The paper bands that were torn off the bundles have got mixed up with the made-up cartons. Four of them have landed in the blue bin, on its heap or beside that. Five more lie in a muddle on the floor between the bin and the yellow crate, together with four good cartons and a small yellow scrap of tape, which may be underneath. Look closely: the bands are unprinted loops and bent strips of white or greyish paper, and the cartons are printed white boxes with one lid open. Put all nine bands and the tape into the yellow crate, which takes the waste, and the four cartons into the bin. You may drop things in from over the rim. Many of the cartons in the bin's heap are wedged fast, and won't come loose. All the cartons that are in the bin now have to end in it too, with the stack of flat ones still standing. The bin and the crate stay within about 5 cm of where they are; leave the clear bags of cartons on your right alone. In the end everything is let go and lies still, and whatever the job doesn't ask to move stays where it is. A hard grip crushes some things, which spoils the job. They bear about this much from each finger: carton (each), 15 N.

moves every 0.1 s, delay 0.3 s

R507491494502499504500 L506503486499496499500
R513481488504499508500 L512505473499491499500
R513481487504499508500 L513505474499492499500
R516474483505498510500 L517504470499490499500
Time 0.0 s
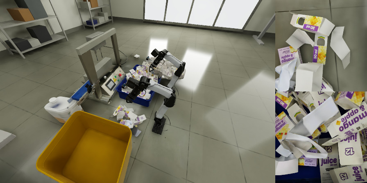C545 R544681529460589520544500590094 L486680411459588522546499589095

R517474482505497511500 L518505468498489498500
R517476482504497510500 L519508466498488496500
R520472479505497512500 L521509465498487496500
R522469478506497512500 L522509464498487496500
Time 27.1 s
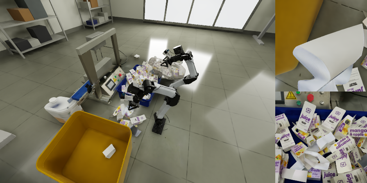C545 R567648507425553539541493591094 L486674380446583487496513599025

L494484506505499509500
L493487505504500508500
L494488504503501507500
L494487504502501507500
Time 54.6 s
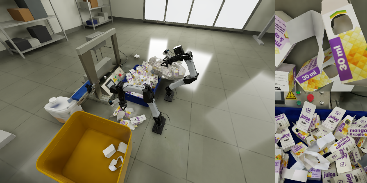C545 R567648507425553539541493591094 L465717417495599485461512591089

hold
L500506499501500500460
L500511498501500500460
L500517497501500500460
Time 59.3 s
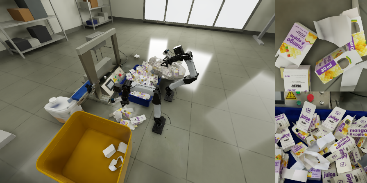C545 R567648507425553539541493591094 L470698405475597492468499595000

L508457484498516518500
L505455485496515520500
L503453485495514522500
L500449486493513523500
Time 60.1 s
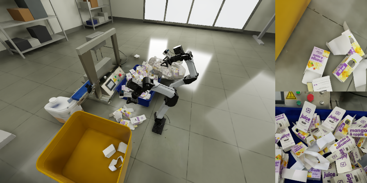C545 R567648507425553539541493591094 L482669390441581497490496599000

L485492504500504505500
L485492503500503505500
L486492503501503505500
L488493503501502504500
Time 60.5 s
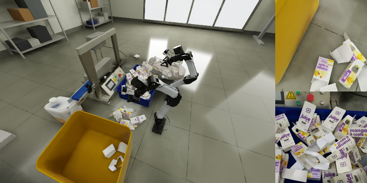C545 R567648507425553539541493591094 L484663388433574497496500600000

L492494502501501503500
L496495501
L499497500
hold
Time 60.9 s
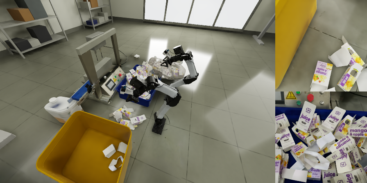C545 R567648507425553539541493591094 L481662388431573499498499600000

hold
hold
L496507500501499497500
L483523502506495491500
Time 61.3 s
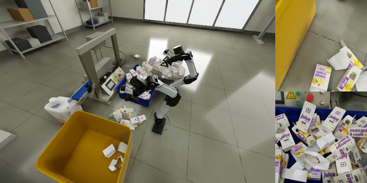C545 R567648507425553539541493591094 L480661389430571500498499600000

L467547505513490482500
L454574509519483473500
L450596514522477466500
L457609517522471463500
L470612519519468462500
L485605518515467464500
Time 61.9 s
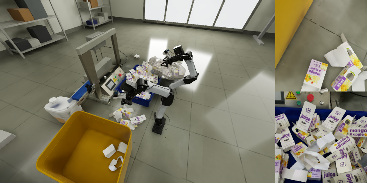C545 R567648507425553539541493591094 L468676390446584501488490599000

L497588515510470469500
L506560511506477477500
L510532507503485486500
L512513505502491492500
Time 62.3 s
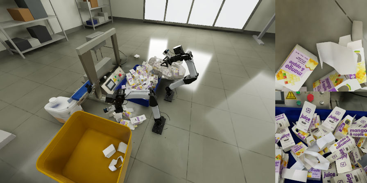C545 R567648507425553539541493591094 L455711395481598507456486589000

L513507503501494494500
L514507503500496493500
L515506502500497493500
L515506502500498493500
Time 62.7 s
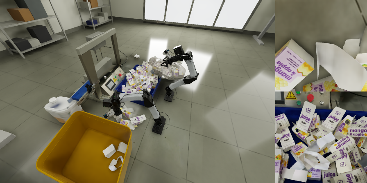C545 R567648507425553539541493591094 L454721396490599509443487581000

L513506502500499494500
L511504501499499495500
L508501501499500497500
L505500500
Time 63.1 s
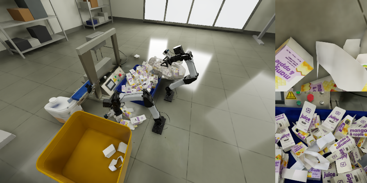C545 R567648507425553539541493591094 L455722397491599509441488580000

L503499499
hold
L500498499
L499498499
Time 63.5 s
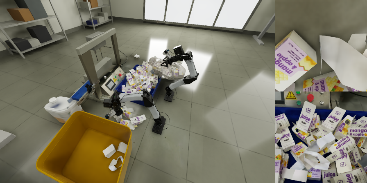C545 R567648507425553539541493591094 L457722398495599509440490580000

L499498499
L499498499
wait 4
L498509500500500500538
L498519501500500500538
L497529502500500501524
L495532503
L491521502500500503500
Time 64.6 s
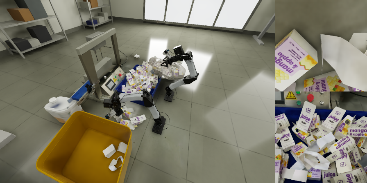C545 R567648507425553539541493591094 L458724397496600509440491580026

L488517503500500504500
L488518502500500504500
L492522502
L494523502
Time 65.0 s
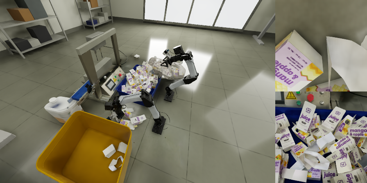C545 R567648507425553539541493591094 L459732398498600509440492580038

L493520502
L493519502
L494519502
L495520502
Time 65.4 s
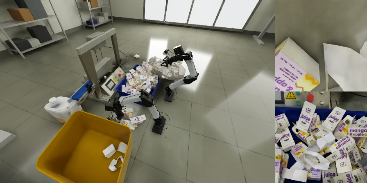C545 R567648507425553539541493591094 L458735398495600509441490580038

L496521501
L497521501
L498519501500499498462
L498517501500499498462
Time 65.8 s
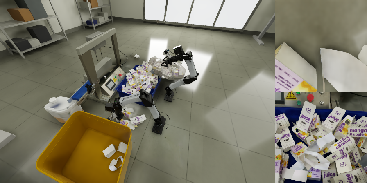C545 R567648507425553539541493591094 L457737399493599509441489580038

L498515501500499498485
L498514501
L499514501
L499514501
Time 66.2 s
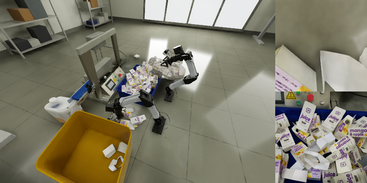C545 R567648507425553539541493591094 L457739399493599509441489580000

L500514501500499497500
L500513501
L500511500
L501508500
L502506499
L502505499
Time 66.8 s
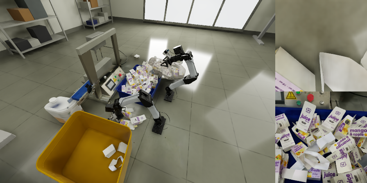C545 R567648507425553539541493591094 L456740399494599509441489580000

L502505499
L502505499
L502505499
L502505499
L502505499
L502505499
L502505499
L502505499
L502489499
L502474498
L503455497500501502500
L505436496500502505500
L511422493498506510500
L516411491497510515500
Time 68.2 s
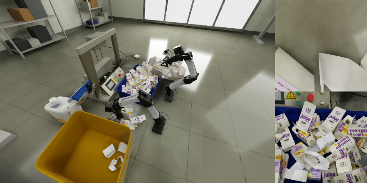C545 R567648507425553539541493591094 L456740399495599509440490580000

L516427492498509514500
L518432489496511516500
L519437486495513517500
L522433484493515519500
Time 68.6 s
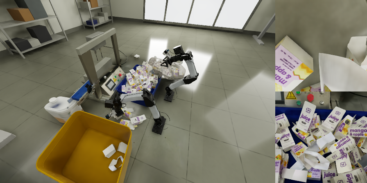C545 R567648507425553539541493591094 L457724399489599509444487582000

L526428483491516521500
L527427483490516522500
L527430483488516522500
L526432483487515521500
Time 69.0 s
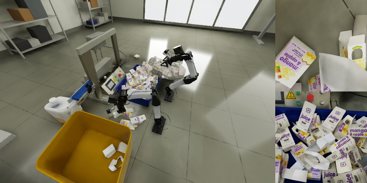C545 R567648507425553539541493591094 L460710396477597508454482587000

L526432484486515521500
L525428484485514522500
L525424484484514523500
L527422484482513524500
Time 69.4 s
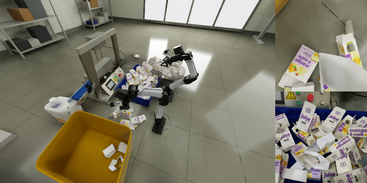C545 R567648507425553539541493591094 L467692392459591505470481593000

L528423485481512523500
L523443490485509517500
L518462493490506512500
L513478496494504507500
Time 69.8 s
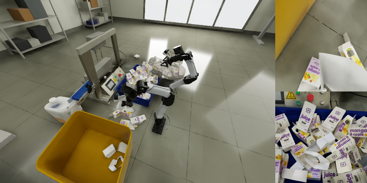C545 R567648507425553539541493591094 L472673387441580499485490598000

L511483497496503505500
L510483498497502506500
L510482498497502506500
L509482499498501506500
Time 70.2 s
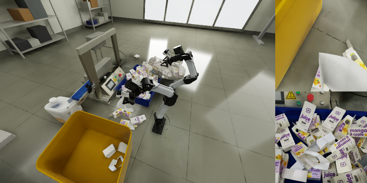C545 R567648507425553539541493591094 L475665385434575497491497600000

L507484500499501506500
L504490501499501504500
L500498501
L497501500
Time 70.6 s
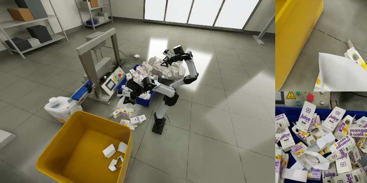C545 R567648507425553539541493591094 L477663384432573496492499600000

L496502501
L497502501
L497502500
L497502500
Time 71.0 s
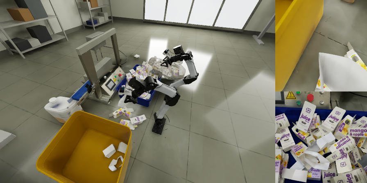C545 R567648507425553539541493591094 L478661384430571495493500600000

L497502500
L498501500
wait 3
L494499494500498500500
L481494477500492501500
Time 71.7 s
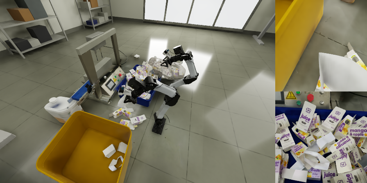C545 R567648507425553539541493591094 L477661384430571495493500600000

L464486451500485504500
L451479423499478507500
L448477400498474510500
L455481387497473510500
L468487386496475510500
L482491400496479508500
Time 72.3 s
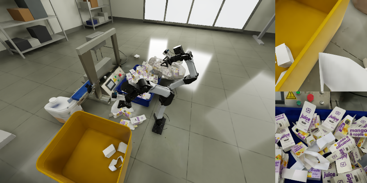C545 R567648507425553539541493591094 L465659367431570483475500597000

L493492431497486507500
L498490466497493505500
L500489491498498504500
L500488500498499504500
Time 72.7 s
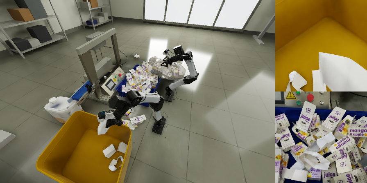C545 R567648507425553539541493591094 L453658330435565462449500586000

L500490501499500503500
L500491501
L500492502
L500494502
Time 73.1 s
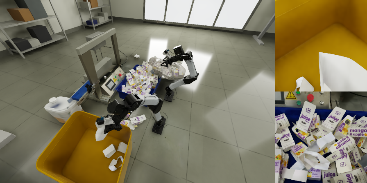C545 R567648507425553539541493591094 L452658324435564458446500584000

hold
L500503500
L500504500
L500504500
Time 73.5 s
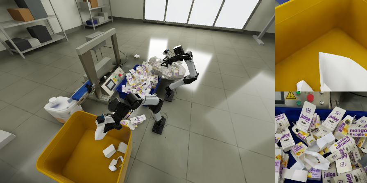C545 R567648507425553539541493591094 L453655324433561457446500584000

L501504500
L500503500
hold
hold
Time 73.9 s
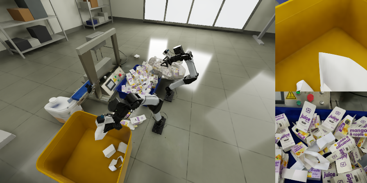C545 R567648507425553539541493591094 L453655324433561457446500584000

hold
hold
hold
L500500500500500500540
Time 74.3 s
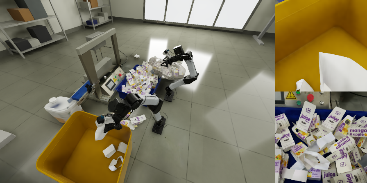C545 R567648507425553539541493591094 L453656324434562458446499584000

L500500501500500500540
L500500500500500500525
hold
hold
hold
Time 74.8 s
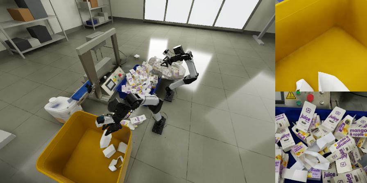C545 R567648507425553539541493591094 L453656324434562458446499584040

hold
hold
hold
hold
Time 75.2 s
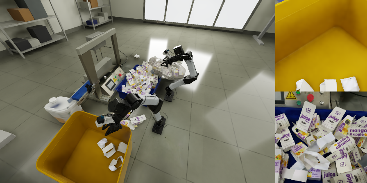C545 R567648507425553539541493591094 L453656324434562458446499584040

hold
hold
L499501506500501500500
L496504523501505498500
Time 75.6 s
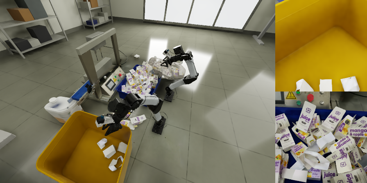C545 R567648507425553539541493591094 L453656324434562458446499584040

L495508547502510496500
L496506576503516495500
L506504598503521494500
L519505610503525492500
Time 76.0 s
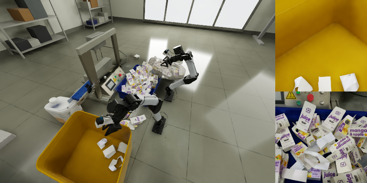C545 R567648507425553539541493591094 L451660327435565461448499585040

L533513615503527489500
L546522613503529486500
L558529605502529484500
L567532592501528484500
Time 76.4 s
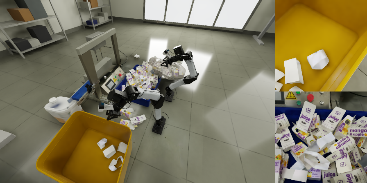C545 R567648507425553539541493591094 L451664360434573481472499596040

L572532576499527485500
L571530559498524486500
L565526543498521488500
L553521528497516490500
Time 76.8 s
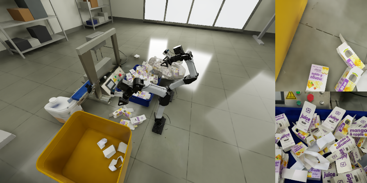C545 R567648507425553539541493591094 L468674396445583505507499600040

L538515515498510493500
L522508505498505496500
L512504499
L508501497
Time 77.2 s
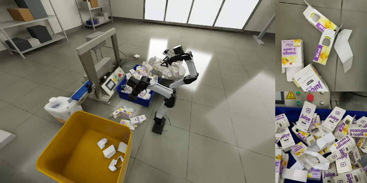C545 R567648507425553539541493591094 L487682411457589514530499595040

L508501497
L508501497
L508501497
L507500497
L504500498
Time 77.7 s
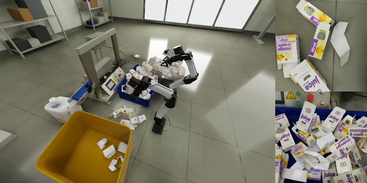C545 R567648507425553539541493591094 L490683412459590515533499594040

L502500499
hold
hold
hold
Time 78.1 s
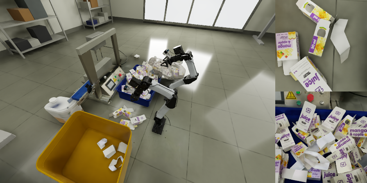C545 R567648507425553539541493591094 L492683412460590515533499594040

hold
L499503501500502500500
L498510504499507500500
L497520509499515501500
L495529515499523503500
L494537520499531505500
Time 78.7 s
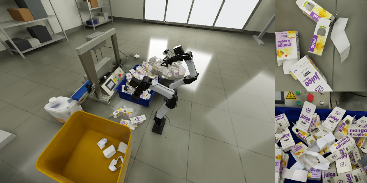C545 R567648507425553539541493591094 L492684412461591514533499594040

L493542524500537508500
L495546526501541510500
L497546527503543512500
L499544527504544514500
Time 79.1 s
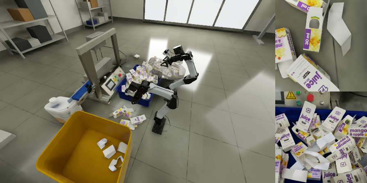C545 R567648507425553539541493591094 L494697413468593517551501586040

L500539526505542516500
L501532524506538516500
L500522521506532515500
L496510518506523513500
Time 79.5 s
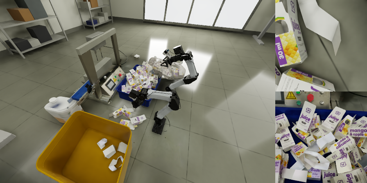C545 R567648507425553539541493591094 L498717418475593528580503560040

L493500515506515510500
L493494512505509508500
L494493510505506505500
L497494508504504503500
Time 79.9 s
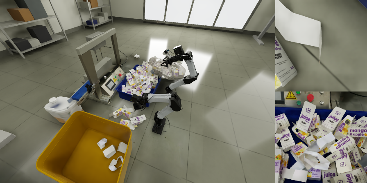C545 R567648507425553539541493591094 L501727421477590536593509536040

L498496507504503502500
L498496507504503502500
L498496506503502502500
L499498504502502501500
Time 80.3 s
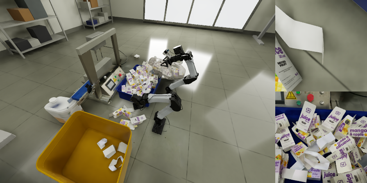C545 R567648507425553539541493591094 L499727422475589538594513532040

L500499502
hold
hold
hold
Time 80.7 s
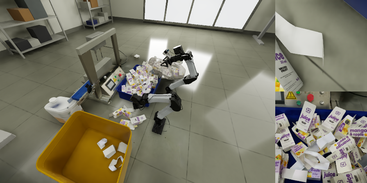C545 R567648507425553539541493591094 L499726423474587541594513531040

hold
L496513505502500501500
L493524510504500501500
L491528512505500501500
L488523513504499501500
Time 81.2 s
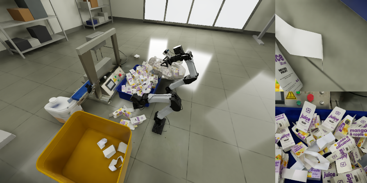C545 R567648507425553539541493591094 L499726423474587542594513530040

L486515514504499503500
L486512513503498503500
L489511510502498502500
L490510508501497501500
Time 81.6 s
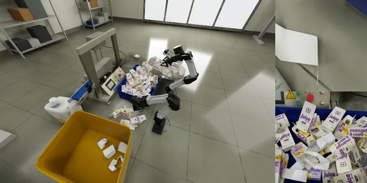C545 R567648507425553539541493591094 L498735426476586544595512529040

L492509506
L493509504
L494510503500497499500
L494511502499497499500
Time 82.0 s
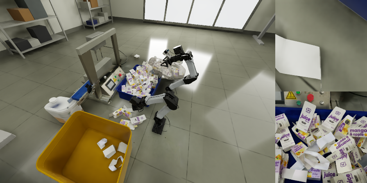C545 R567648507425553539541493591094 L496738429474585547595513528040

L494509502499497499500
L496507500499497500460
L496505499499497500460
L497504498499497499483
